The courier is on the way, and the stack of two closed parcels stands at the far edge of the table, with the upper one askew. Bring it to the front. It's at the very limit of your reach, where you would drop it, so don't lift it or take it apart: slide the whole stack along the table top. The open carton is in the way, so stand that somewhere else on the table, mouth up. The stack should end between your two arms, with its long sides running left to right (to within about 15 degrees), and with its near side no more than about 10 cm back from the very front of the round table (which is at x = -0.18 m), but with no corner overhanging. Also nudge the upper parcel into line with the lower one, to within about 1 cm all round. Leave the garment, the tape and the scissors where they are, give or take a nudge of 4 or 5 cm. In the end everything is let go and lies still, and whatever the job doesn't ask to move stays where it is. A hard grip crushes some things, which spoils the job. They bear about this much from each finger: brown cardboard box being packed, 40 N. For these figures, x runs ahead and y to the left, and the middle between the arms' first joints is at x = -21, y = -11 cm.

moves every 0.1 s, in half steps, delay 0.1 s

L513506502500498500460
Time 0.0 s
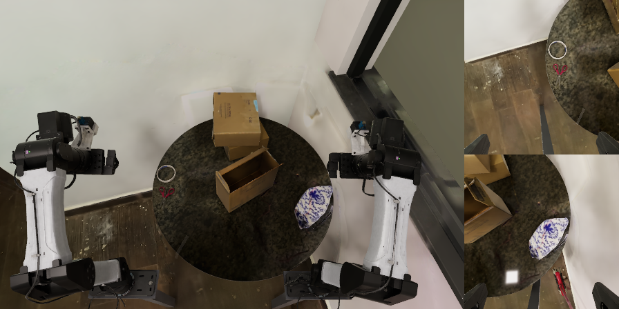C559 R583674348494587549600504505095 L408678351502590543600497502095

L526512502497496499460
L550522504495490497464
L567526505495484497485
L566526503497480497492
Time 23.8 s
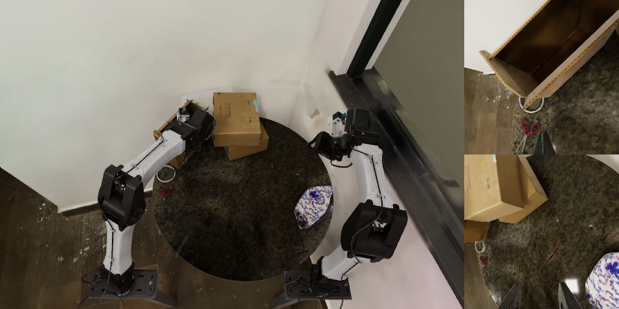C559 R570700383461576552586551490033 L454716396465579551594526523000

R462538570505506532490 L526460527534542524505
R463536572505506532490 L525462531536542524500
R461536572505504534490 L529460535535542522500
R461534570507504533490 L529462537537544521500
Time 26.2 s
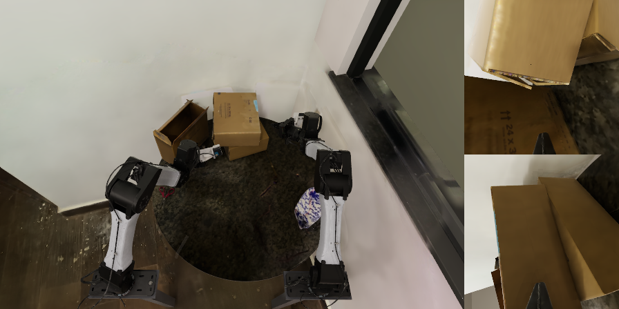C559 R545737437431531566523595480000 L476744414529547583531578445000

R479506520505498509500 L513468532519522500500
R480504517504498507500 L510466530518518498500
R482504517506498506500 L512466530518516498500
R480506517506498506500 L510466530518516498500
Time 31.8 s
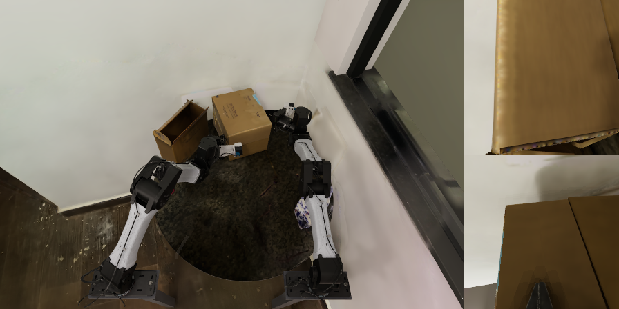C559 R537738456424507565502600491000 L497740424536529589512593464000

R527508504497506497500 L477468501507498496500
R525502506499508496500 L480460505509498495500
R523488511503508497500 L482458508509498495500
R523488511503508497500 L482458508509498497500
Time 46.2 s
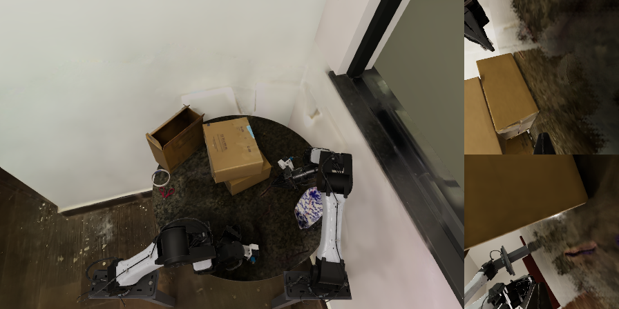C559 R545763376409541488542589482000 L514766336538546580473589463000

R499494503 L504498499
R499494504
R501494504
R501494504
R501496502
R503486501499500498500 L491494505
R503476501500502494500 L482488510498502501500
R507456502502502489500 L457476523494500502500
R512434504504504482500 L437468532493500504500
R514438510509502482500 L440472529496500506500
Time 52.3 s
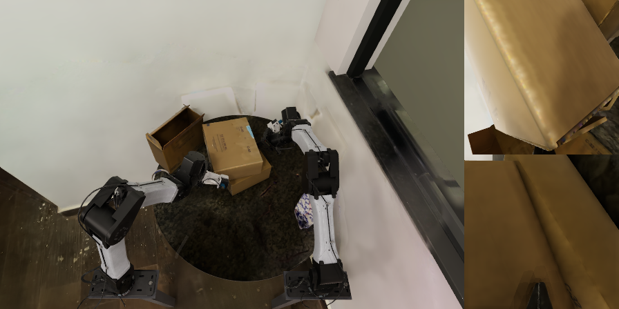C559 R527745411427567517564574480000 L484736386533562572472579445000

R505474515509504501500 L536514481492500501500
R510472516509504501500 L542508481
R514472516508502504500 L549504481
R517472518508502504500 L555500481499502496500
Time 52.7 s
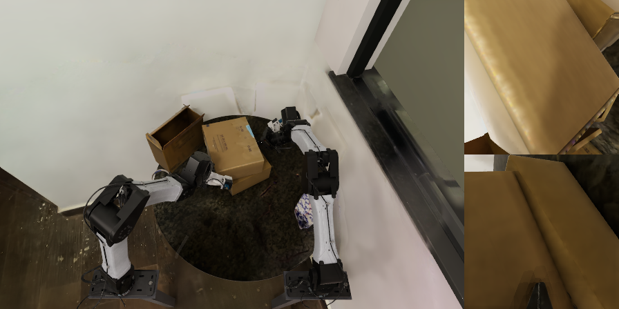C559 R528745413429567520564574480000 L488738385531565569471576442000

R515472518506502506500 L554498484
R515480514504502507500 L551496487
R514488510503500508500 L547496488
R514494510503500508500 L547496488501498496500
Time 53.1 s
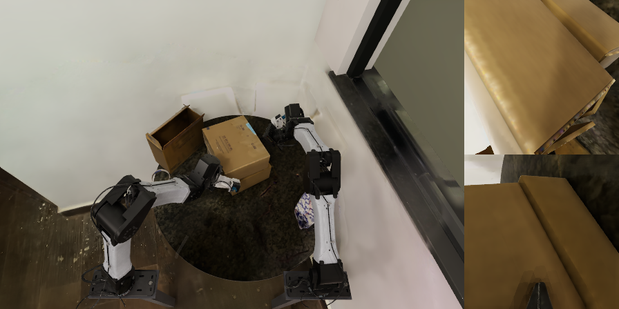C559 R530742417429566524563575481000 L495739382533565568470576442000

R511498507500500506500 L539494491
R509502501498498507500 L529496492
R506504498497498505500 L518496496
R503504495497498505500 L511496496
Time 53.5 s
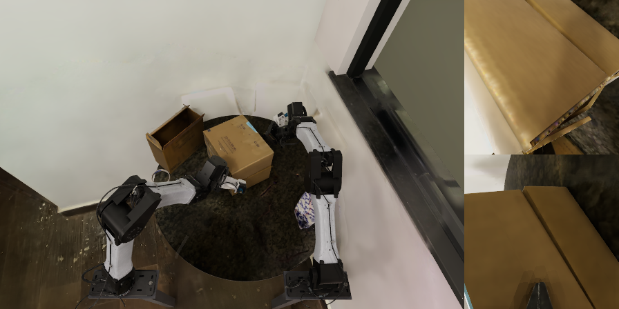C559 R532741419428565526562576482000 L500739382534565568471576442000

R501504491497498505500 L509498497
R501504491497498505500 L509496497
R502506493497498505500 L509496497
R499506492497496505500 L509496497
R500506494 L507496496
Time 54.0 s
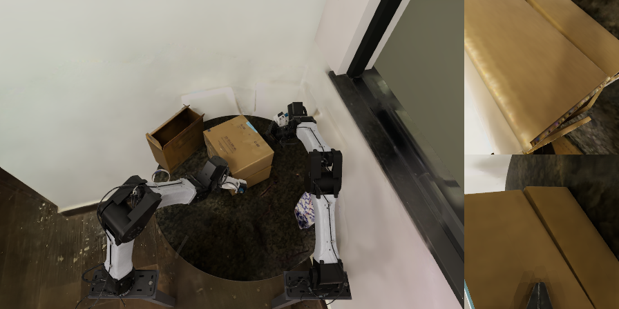C559 R532741419428564526562577482000 L500739381533565569471576442000

R504508494 L503498495
R508506499 L496498493
R511504502 L489498493
R515500508 L484498491
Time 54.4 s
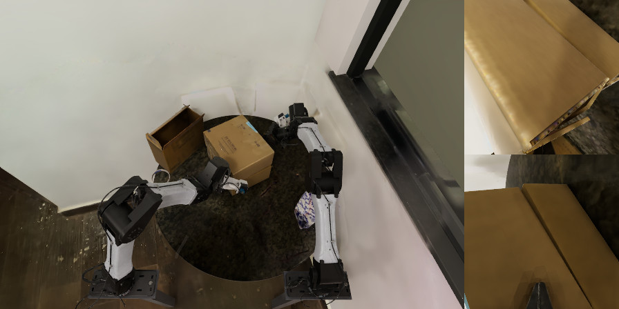C559 R532742418426563524560578482000 L501738381533565569472576442000

R516498509 L479498488
R521498512 L474498486
R525498513 L472492486
R525498513 L477482487
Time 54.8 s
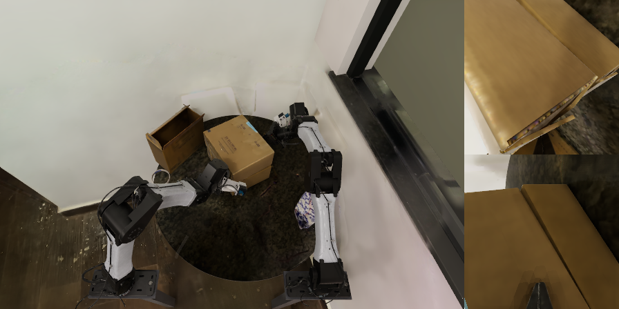C559 R533742419425562523560578482000 L500741379533566568471575441000

R520498510 L484476491503502497500
R515498508 L488478496503502497500
R510498505 L490482497
R510498505 L488486496
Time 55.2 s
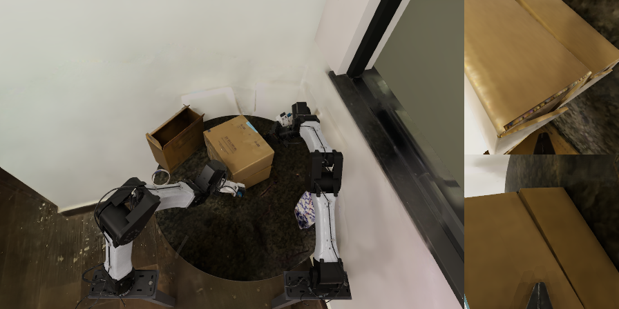C559 R535742420425562523560578482000 L499740378533565568471576441000

R509496508 L488486496
R509496508 L488486496
R509498508 L491486499
R508500506 L492490501
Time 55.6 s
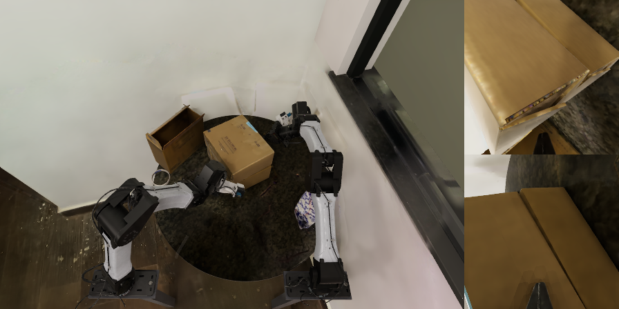C559 R535741420425562523560578482000 L498739378534565568471576442000

R508504504 L496498501
R505504503 L496502499
R503504501
hold
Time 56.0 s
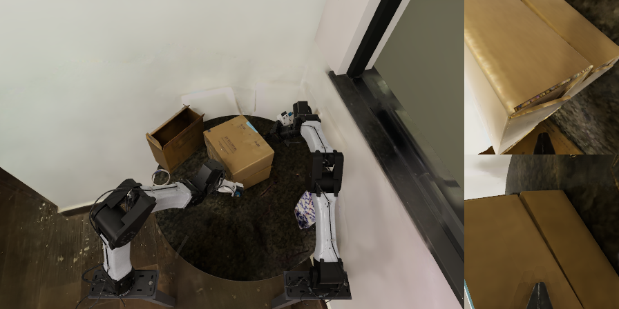C559 R536741420426563523560578482000 L498738378534564568471576442000

hold
hold
hold
hold
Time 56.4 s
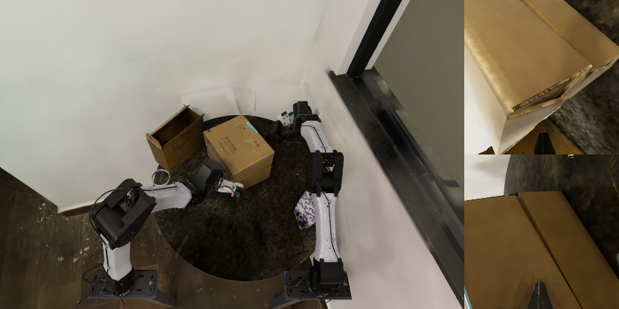C559 R536741421426563524561578482000 L497738378534565568471576442000

R499506498 L497508499502502499500
R501510497499498503500 L494516500502504499500
R506526492497496505500 L485532499504508501500
R509542489494494508500 L482546502509512501500
R509550484494492513500 L480560503511518501500
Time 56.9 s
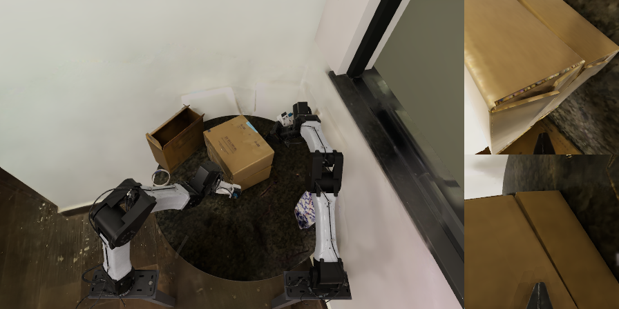C559 R537743420426563523561577483000 L495740377535564569470577444000

R508552480495492516500 L483572506511520502500
R504544480496490518500 L491578510513522502500
R499538477496488518500 L498576511515524501500
R494542477496488520500 L508570516517526501500
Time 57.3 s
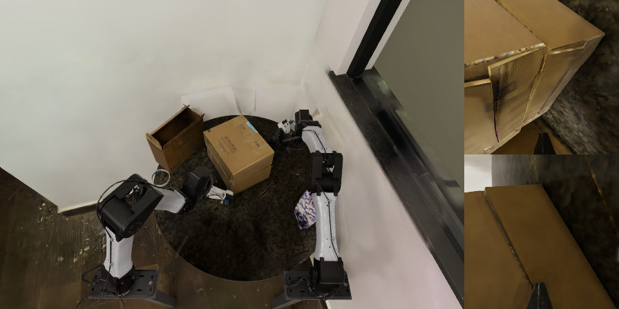C559 R539753418423561518558579481000 L490751378539562568465579449000

R494542475496488520500 L513568521517528501500
R491536473496488520500 L522564528518528498500
R491530473496490520500 L529558530516526499500
R490514482498492518500 L531534528516520497500
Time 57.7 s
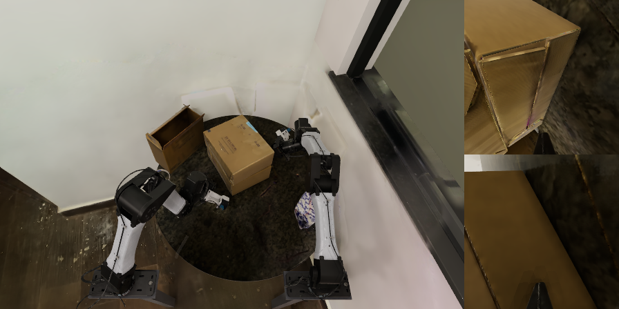C559 R539762414418556513554582482000 L490763380546559567458580457000

R488508483499494515500 L535522528514518497500
R486504484498494513500 L534520524512514498500
R486504484498496513500 L529528522508512499500
R481504481498496511500 L523532513503508501500
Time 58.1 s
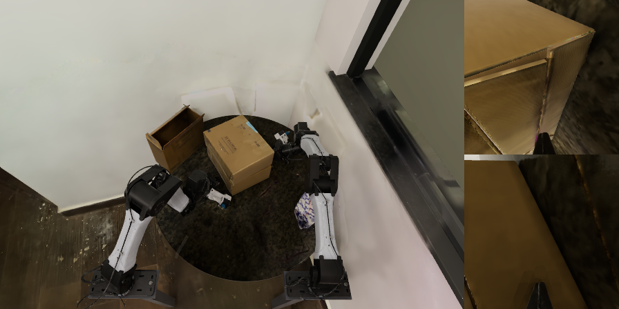C559 R539765412416553510551585483000 L495765384552553567457584467000

R478504478497498510500 L522528507498506501500
R478498484498498507500 L520522508
R478484493501500508500 L520524504
R475466502504500507500 L519532500495502504500
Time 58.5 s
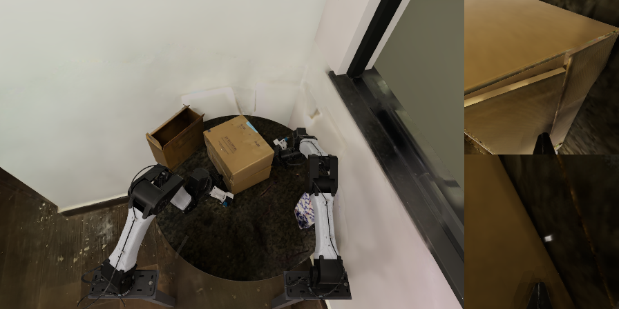C559 R538770409415552508550585480000 L497764387554550568457586471000

R472464499504498507500 L518538496493502504500
R471454501504498507500 L516534499493502504500
R469450502504498507500 L519528500495502504500
R468450500503498508500 L519526500
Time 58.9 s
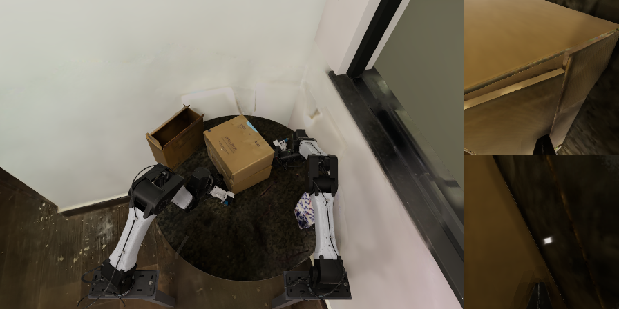C559 R538772408415552510549585481000 L497766388553552567457585469000

R468450500503496508500 L518524498
R468452500501496508500 L518522498
R468452498501496508500 L520520495
R468452498501496508500 L520520495
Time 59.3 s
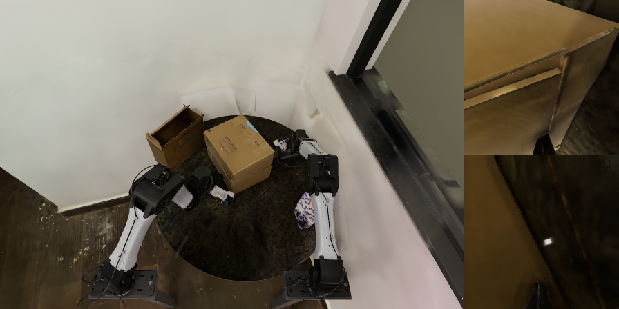C559 R538772409415552510549585481000 L497766388552552567456584469000

R470452500503496508500 L520520495
R470460498501496508500 L520516495
R472474493499496509500 L520506495
R477490487494496508500 L518496496501504496500
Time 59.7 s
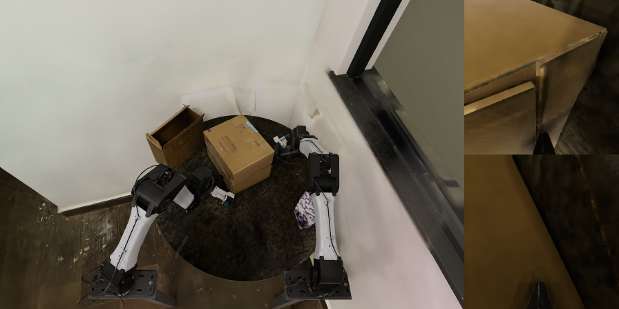C559 R537767410415552512550585484000 L497769388551554567455583467000

R478498484494496508500 L518492496501504496500
R480498484494496508500 L518492496501504496500
R480498486494496508500 L518492496501504496500
R480498486494496506500 L518492496501504496500
R480498486494496506500 L516492497501506496500
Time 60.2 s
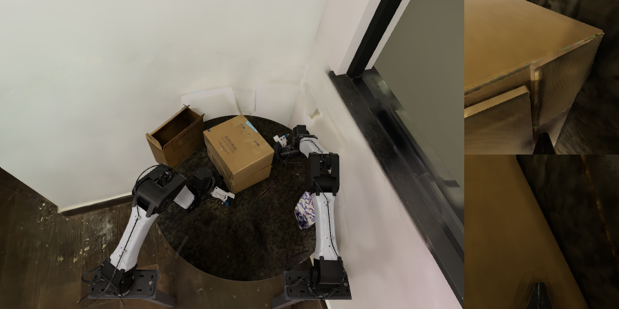C559 R537766411415552512550585484000 L497770388550555567454583467000

R480498486494496506500 L516492497501506496500
R480498486494496506500 L516492497501506496500
R480498486494496506500 L518492496501506496500
R480498486494496508500 L516492497501506496500
R480498486494496508500 L516492497501506496500
R482490483494496506500 L519484494501506496500
R482484479494494506500 L520478489501506496500
R485476469494494506500 L523472480499506496500
R486472460494492506500 L526462470500506494500
R491476448493490504500 L531460456500508494500
R494484445493488504500 L539454447501510491500
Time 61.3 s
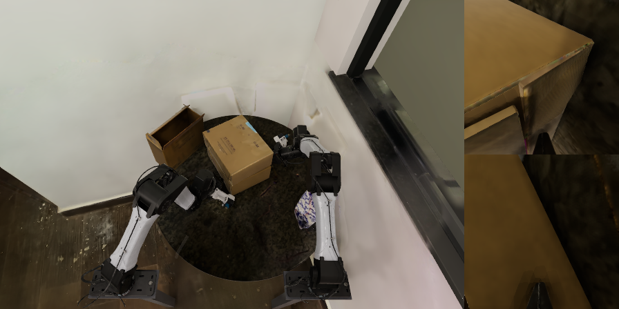C559 R537764408415551511549585483000 L497772386549558565452580464000

R499494441492486503500 L541452446501508491500
R502502438492486503500 L541446448504508488500
R505506435492486501500 L541442452506506487500
R508508432492486501500 L540438457508504485500
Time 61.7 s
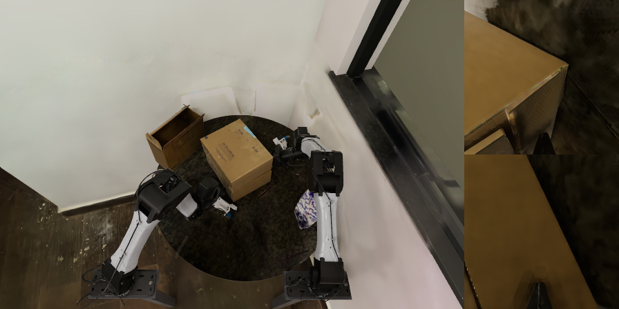C559 R537761402414550507549586486000 L500774375549563560448577462000

R511508433491486499500 L538434464509502484500
R512510430489486499500 L538432468511502482500
R514514430489488498500 L535430473513500481500
R516514429487488498500 L535428478514498480500
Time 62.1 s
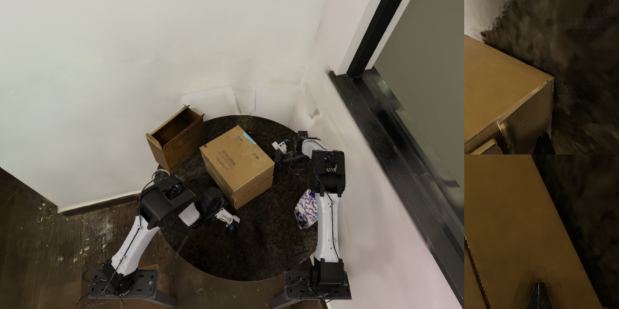C559 R537760395413549502549587490000 L504775363550566555445574461000

R519514430487488498500 L533424480516496480500
R520516430489486498500 L533422485516494478500
R522516429486486496500 L531422485518494477500
R522516429486486496500 L530422490518492477500
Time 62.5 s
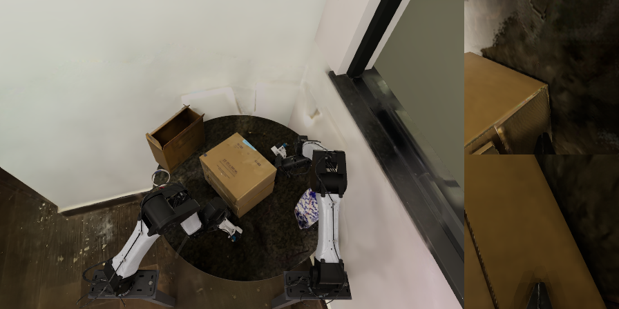C559 R537760388412548497548588493000 L507775352552568552443573462000

R522514429486486496500 L531422492517492475500
R524514426486486496500 L531424492517492475500
R524514426486486496500 L531424492519492475500
R524514426485486494500 L531424492519492475500
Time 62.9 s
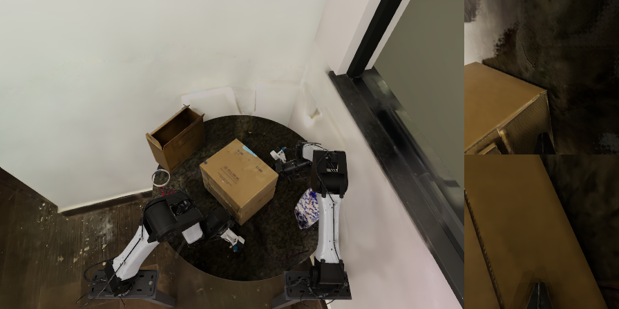C559 R537760382412546492547588497000 L510775343554569549442572463000

R523514425485486494500 L530424494518492473500
R523514425485486494500 L528424497516490473500
R523516431485486494500 L525424504516490473500
R522518435485488494500 L523426511516488473500
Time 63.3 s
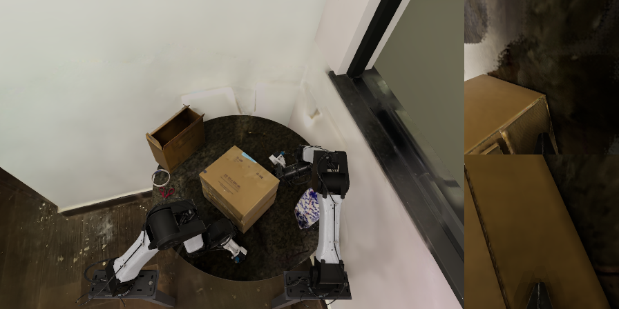C559 R536759376411544487545589500000 L514775333557568546441573465000

R523520444485490492500 L517430524517486475500
R523524450484490491500 L511436532518484477500
R527526461486492490500 L503440539516482480500
R531530468483492489500 L495444542516480480500
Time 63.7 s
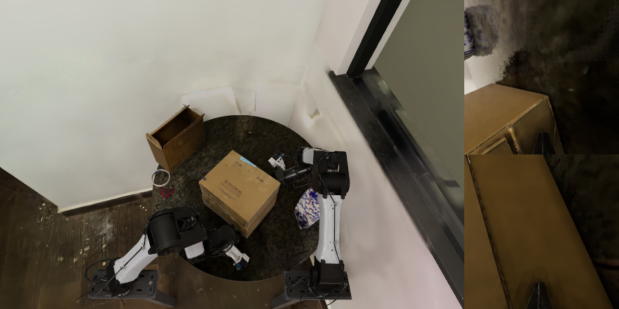C559 R536759373411542485543590501000 L517773328561566544443575467000

R536532475483494489500 L489448537517480482500
R540534480483494487500 L484452535518482483500
R540542482483496487500 L482458534514482487500
R545550483485496486500 L476466529513482489500
